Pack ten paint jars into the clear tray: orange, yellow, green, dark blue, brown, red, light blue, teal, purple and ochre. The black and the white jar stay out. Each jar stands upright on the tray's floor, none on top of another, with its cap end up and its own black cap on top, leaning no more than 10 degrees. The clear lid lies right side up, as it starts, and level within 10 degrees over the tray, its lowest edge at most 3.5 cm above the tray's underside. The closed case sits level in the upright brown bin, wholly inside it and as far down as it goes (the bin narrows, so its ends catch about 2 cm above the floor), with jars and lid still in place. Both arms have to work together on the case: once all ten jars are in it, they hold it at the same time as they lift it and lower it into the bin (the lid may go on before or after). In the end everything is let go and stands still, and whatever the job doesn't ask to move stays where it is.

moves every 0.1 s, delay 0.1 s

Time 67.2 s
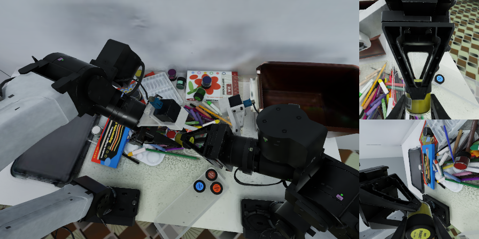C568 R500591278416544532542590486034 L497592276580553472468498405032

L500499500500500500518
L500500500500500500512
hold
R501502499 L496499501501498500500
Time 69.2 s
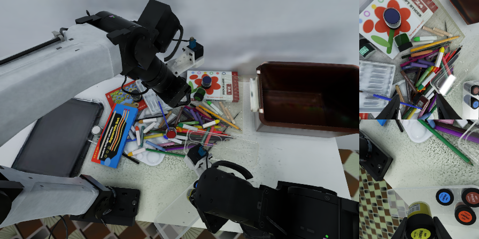C568 R505611248452588506574536556034 L499607311537592510566481428049

R514517491508483483490 L528528548509462514500
R509513499505492487490 L522523537509473510500
R505511502503495489490 L518518530508482508500
R505510502502497491490 L511513526507489506500
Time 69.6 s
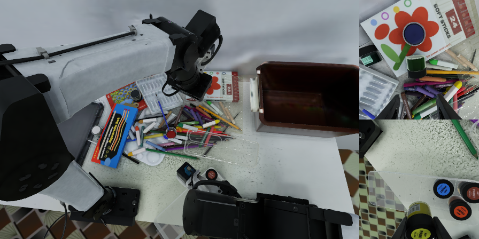C568 R507616244466594505567521571034 L507617320520596518586492450049

R506508502501498492490 L509510525507492504500
R507505502501499495490 L506508521506494504500
R507504501501499496490 L504506517506496503500
R508504501501499496490 L503503516506497503500
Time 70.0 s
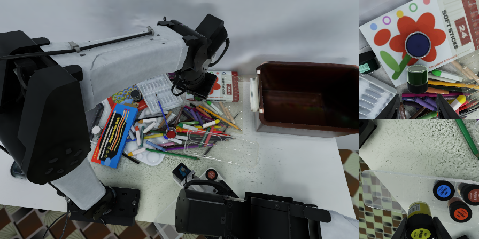C568 R507618244470595505567518572034 L509621323516597519589494455049

R508503501501499496490 L503501515506497503500
R508504501501499496490 L503501514506497503500
R508503501501499497490 L502501514506497503500
R508504501501499497490 L502501513506497503500
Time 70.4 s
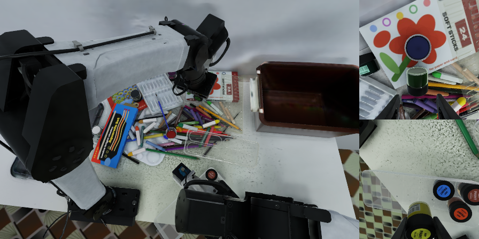C568 R507618244470595505567518572034 L510621324516597519589494455049

R508504501501500497490 L502501513506497503500
R508504501501500496490 L502501513506497503500
R508504501501500497490 L502501513506497503500
R508504501501500497490 L502501513506498503500
R508504501501500497490 L502501512505498503500
R508504501501500497490 L501500509504499502500
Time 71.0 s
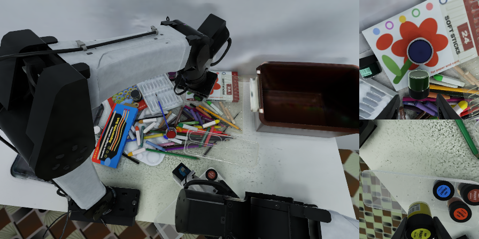C568 R507618244470595505567517572034 L510622325515597521590496456049

R508504501501500497490 L500499506503499501500
R507504501501499497490 L500500505503499501500
R506503500 L500500505503499501500
R505503500 L500500504503499501500
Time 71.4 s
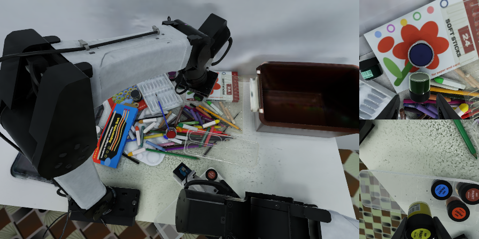C568 R508618245471596506567516572034 L510622326514596522590497456049

R504503500 L500500504
R504503500 L499500503
R504503500 L499500503
R504503500 L499500503
R504503500 L499500503
R504503500 L499500503
R504503500 L499500503
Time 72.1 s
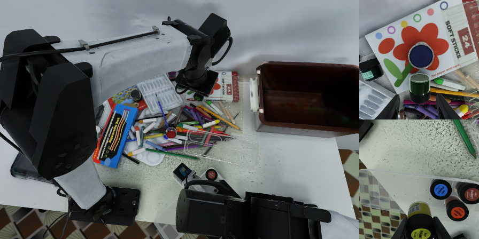C568 R508618245472596506567515573034 L510622327514596523590497456049

R503502500 L499500502
R502502500
hold
hold
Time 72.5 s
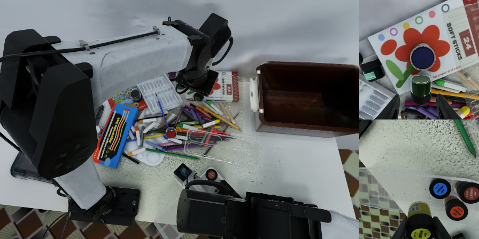C568 R508618245472596506567515573034 L510621327513596524590498456049

hold
R499502500499501498490 L501503499499499500500
R498503500499502497490 L503506499498498500500
R496508499498502493490 L504510499498498501500
R494511499498502491490 L504514498497499502500
R492510499498501491490 L504515500497500502500
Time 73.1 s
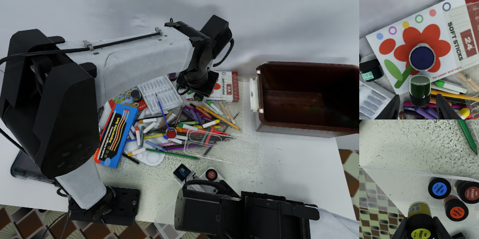C568 R509622245480598505568511573034 L511624326512597523591499458049

R490507500498501492490 L504514503497500502500
R490509500498501491490 L504514505498499501500
R490513500498501489490 L503515505497499502500
R496517500498502489490 L502512503
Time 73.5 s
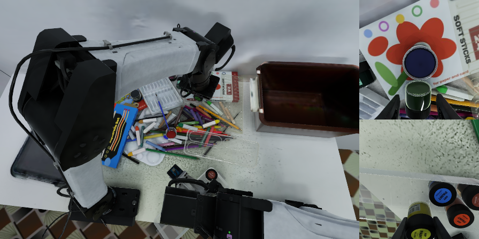C568 R508626245489599503569505573034 L511628327510597520591500458049

R502517501498503490490 L501509503
R511514504498505492490 L500504502499500501477
R519512507499508494490 L500501502499500500477
R524511508499510495490 L500501502499500500487
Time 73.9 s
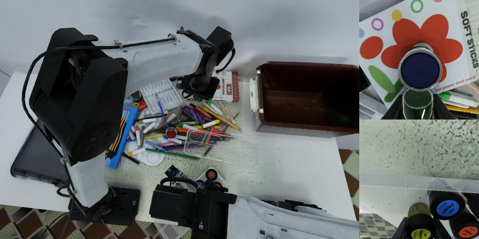C568 R509631246500600502570499571034 L511631327508598519591500458033

R527510507499510495490 L501501502499500500493
R525508506499509495490 L501501501499500500493
R523508503499507494490 L501501501499500500493
R520508501499505492514 L500498501
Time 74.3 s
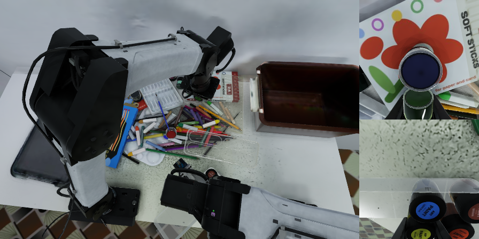C568 R512631248497600501575502566034 L511631327508598519591500458033

R519508499499503492506 L499495500500500499490
R518507499499503492500 L498480498502499497490
R512505499499503494500 L498465495504498494504
R511504500499503495500 L496457486499492491500
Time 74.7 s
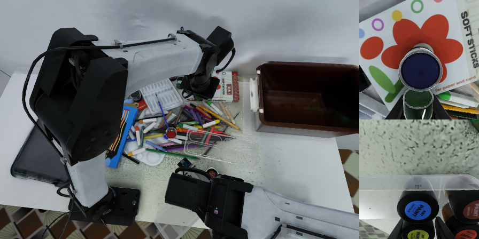C568 R514633248499600501575500566040 L511630327509598520591500459033

R511504499499503495500 L494454478494486489500
R512499499500502499500 L490459467485477487490
R512495498502502503500 L486467458477471487490
R509486498504502511500 L484471451471465487504
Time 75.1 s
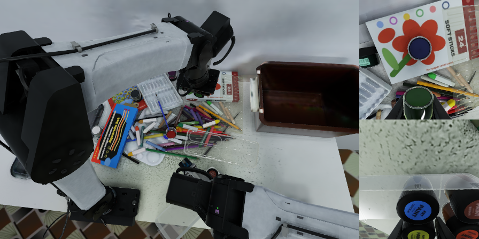C568 R515632248498600501576501565040 L511617321517597517596487475033

R505479498505502517500 L481471449468462488500
R498476501504507519500 L481473447466460489500
R492477504502512519500 L482474446464459490490
R485476512498522518520 L484477445463458491490
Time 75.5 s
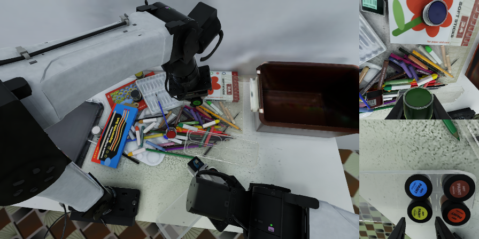C568 R515624248475596508576515563040 L507609309526597499595475517033

R480474518495530519520 L485480445462458492504
R475467527493538523512 L487483446461458494500
R468458531492541529500 L488485447460459495500
R466450537493542534500 L489488453464464496490
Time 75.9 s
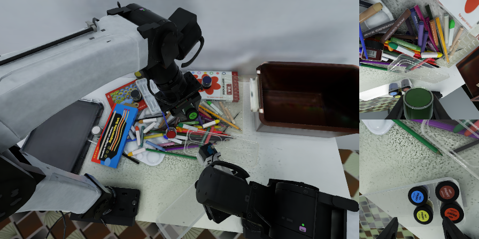C568 R513618254465593514587527540059 L503606298535592483581480555033

R468447539493541537500 L489490457467468497490
R473447541492539538500 L492491468476477498504
R476446542492538539500 L494491477482484498500
R482446541493534538500 L497491485488491498500
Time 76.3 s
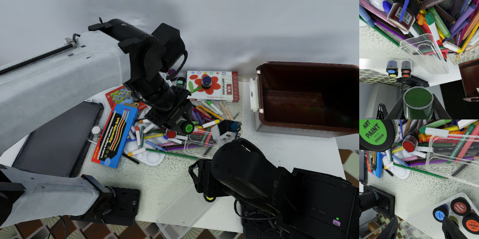C568 R508607266447580529583555501059 L500605288543586472561496579033

R487447539495531537500 L497492488491494498490
R491455533497524531500 L497493489493497498490
R493464526498518524500 L497493489494498498504
R489480519496510514500 L497494489494498498500
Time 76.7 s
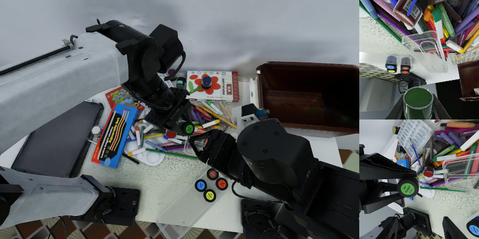C568 R508596277438564545560576474059 L500605287544585470557499582033

R486492514495505506500 L496494489495498498500
R485496510495502503500 L496494489495498498490
R486495508497500503500 L497493490495498498490
R488490506499500505500 L498493491495499498504
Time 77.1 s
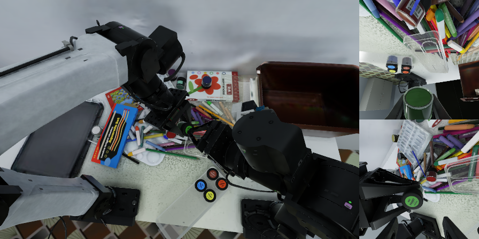C568 R507598280441566546557575466059 L500605287544584470557499582033

R490484505501500506500 L498493492495499498500
R490484505502500506500 L498493492495499498500
R490485505502500506500 L498493492495499498490
R491486504501499506500 L498493492495499498490
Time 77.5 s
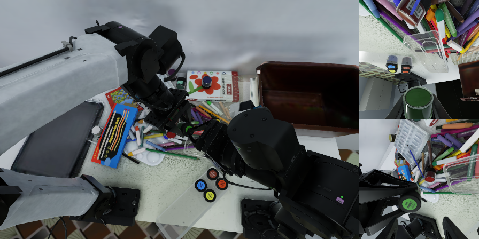C568 R506598281441567545557574465059 L500605287544584470557499582033

R491486504501499506500 L498493492495499498504
R491486504501499505500 L498494493496499498500
R491486504501499505500 L498495494
R491486504502500505500 L499496496499500499490
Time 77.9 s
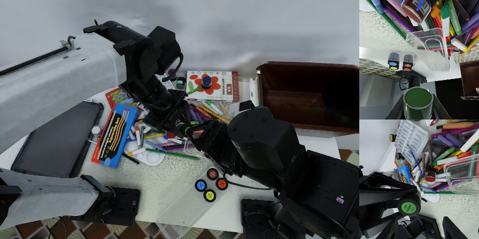C568 R506598281441567545557574465059 L499604286546583468556502583033

R492486504502500505500 L499498497
R492487504501499505500 L499499498500500500504
R492487505501500505500 L499499498
R491487504501499505500 L499499498
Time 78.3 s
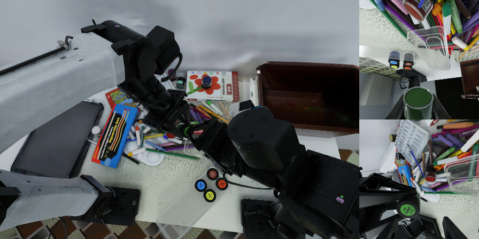C568 R506598281441567545557574465059 L499603285546582467556502583033

R492487504501499505500 L499499498500500500490
R491486504501499505500 L499499498
R492486504502499505500 L499499498500500500504
R492486504502500505500
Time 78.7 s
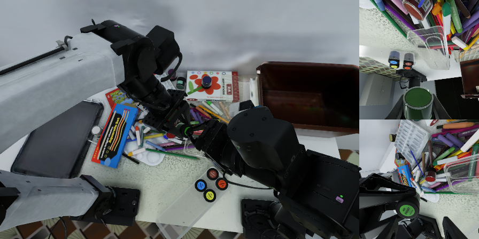C568 R506598281441567545557574465059 L499603285546582468556501583033

R492487504502500505500
R492487504502499505500
R492487504501499505500 L500502499499500500490
R492487504501499505500
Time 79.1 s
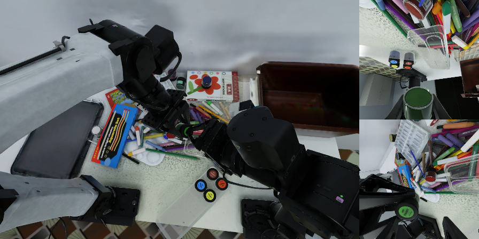C568 R506598281441567545557574465059 L499603285546582468556501583033

R491487503502499505500 L500501500500500500504
R492487504502500505500
R492487504502500505500
R492487504501500505500 L500501500500500500490
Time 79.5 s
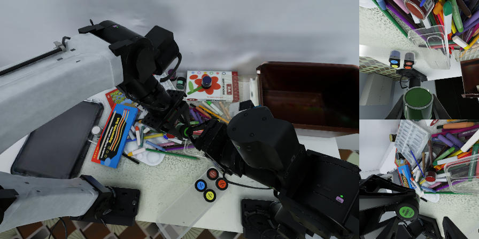C568 R506598281441567545557574465059 L499603285546582467556501583033

R489484507501500504500
R487481511501500503500 L500500500500500500504
R484483512499500502500
R485489511498500500500
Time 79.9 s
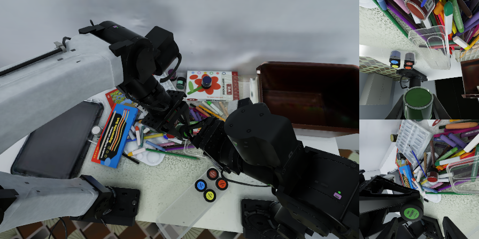C568 R504597282441567545557574464059 L499603285546582467556502583033

R488494506
R492494504
R494492503 L500500501500500500490
R494491503501500503500
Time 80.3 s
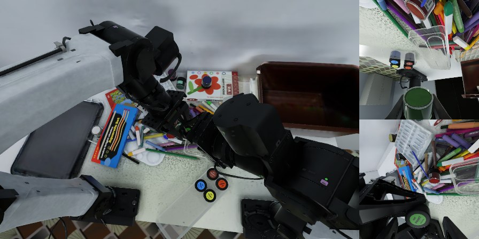C568 R503597284443570543559572463059 L499603285546582467556502583033

R494490503501500503500 L500500501500500500504
R494490503501500503500
R494490503501500504500
R494490503501500504500
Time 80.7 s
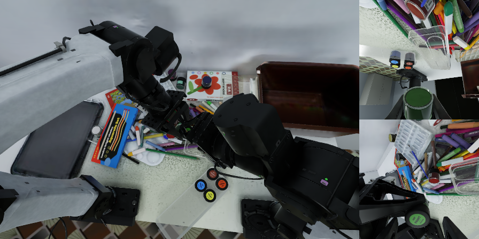C568 R503597284443570543559572463059 L499603285546582467556502583033

R494490503501500503500 L500500501500500500490
R494490503501500503500
R494490503501500503500 L501500501500500500504
R494490503501500503500
R494490503501500503500
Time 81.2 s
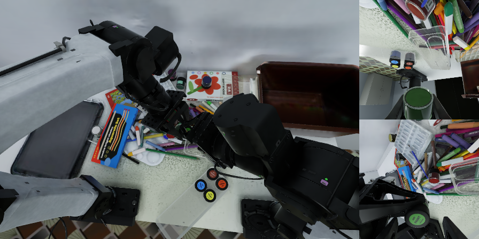C568 R503597284443570543559572463059 L499603285546582467555502583033

R494492503501500503500
R495495502 L501500500500500500490
R496497501 L501500501500500500504
R497497501
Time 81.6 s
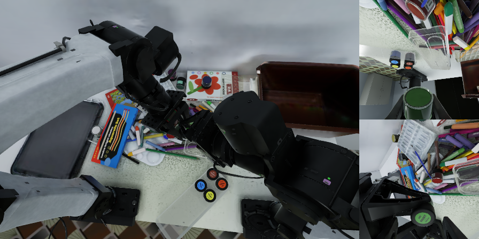C568 R502595284442569544558573463059 L499603285546582467555502583033

R497497501
R497497501 L501500500500500500490
R497497501
R497497501 L501500500500500500504
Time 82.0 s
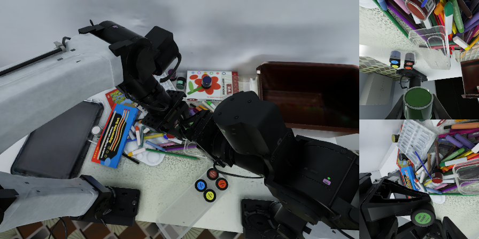C568 R502595284442569544558573463059 L499603285546582467555502583033

R497497501
R497498501
R497498500
R498499500
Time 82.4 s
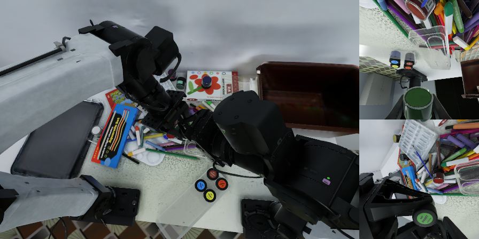C568 R502595284441568544557573463059 L499603285546582467555502583033

hold
hold
L500500501500500500490
R499501499
R499502499 L500500500500500500504
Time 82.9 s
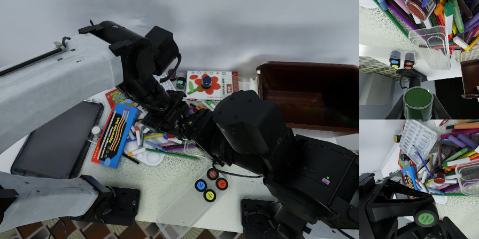C568 R501595285441568544557574463059 L499603285546582467555502583033

R498503498499500499500
R497505498498499498500
R496509500497499497500 L500500500500500500490
R496512502496500496500 L500500500500500500504
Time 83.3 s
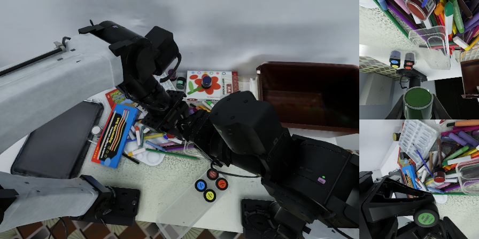C568 R500595284441568543558573463059 L499603285546582467555502583033

R496512502496500496500
R497511501497500496500
R499507500498499497466 L501499501500500499490
R500506498498499498466 L502499501
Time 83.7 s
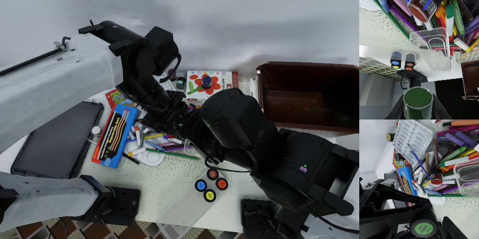C568 R499598285444572541560570460052 L498603284545583467555503583033

R500504498499499499481 L502499501501500499504
R499501499500499500493 L502499501
R499501499500499500493 L502499501
R499501499500499500493 L502499502501500499490
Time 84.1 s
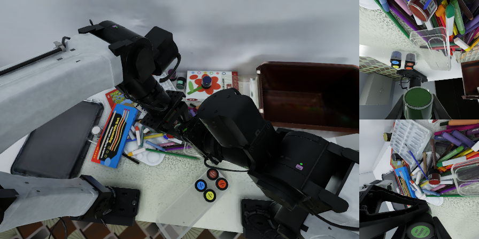C568 R499599285445573541561568460033 L498603284546583467555503583033

L502499502501500499518
L501499502501500499518
L501499502501500499513
hold
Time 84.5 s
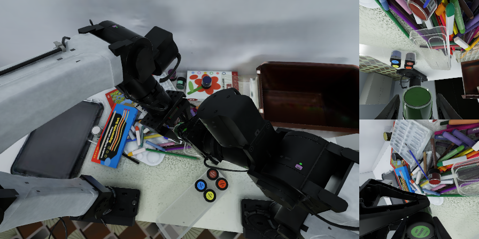C568 R499599285445573540561568460033 L498603284546582467555503583049

R503501498 L496493505504498498500
R505501496501500500490 L491486508507495496500
R509498493503497499490 L486475515515495493500
R512495489505495498490 L482467520522495490500
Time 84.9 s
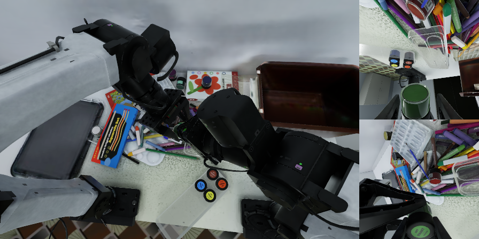C568 R499598285444572541560569461033 L497600286550582473552497585049

R510500479506486491490 L489476527529504491500
R508510471506479484490 L498488534534514494500
R505519460506470477504 L507502542539523499500
R503519456508465475500 L512508550543528501500
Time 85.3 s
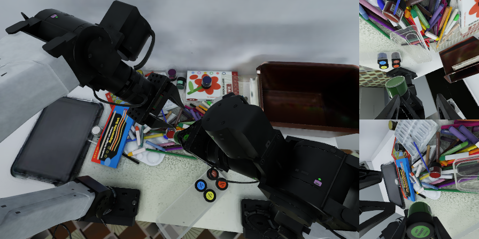C568 R499598277443574535572566477033 L495592293557582491555470578049

R504520455510461474490 L515509555547531502500
R507521456511459474490 L517509557550532503500
R513526458512459474490 L519509556552532504500
R516527459513458475504 L519510555553532505500
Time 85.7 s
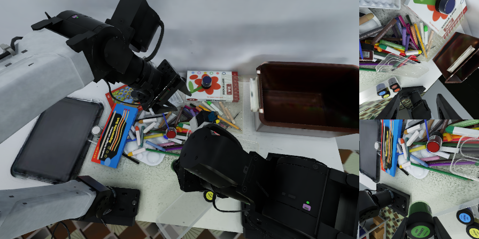C568 R497602264447583520585551512033 L499595305556583505571449547049

R519529462513458476500 L518514553552531508500
R522532464512458477490 L517516551552530510500
R524532470510464479490 L517516550552528511500
R524532474508470481490 L516514549553527511500
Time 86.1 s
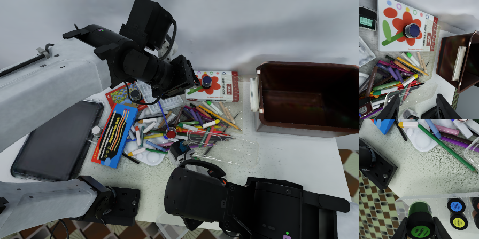C568 R497610248458591507575531558033 L505601317556579525582444493049

R520527485506480484490 L516513548553525512500
R514522493504488486490 L516511547554524513500
R511519501503495487504 L516510543554522514500
R510517503502498487500 L515510541553521514500
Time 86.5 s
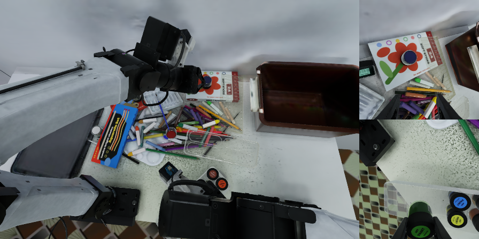C568 R499615244467594503567522571033 L508608325556573540581461457049

R508511503502499490490 L512512533545517513500
R507505503502500494490 L509514527538514512500
R507501503502500496490 L507510521528509509500
R508501504502500496504 L505506516520505506500
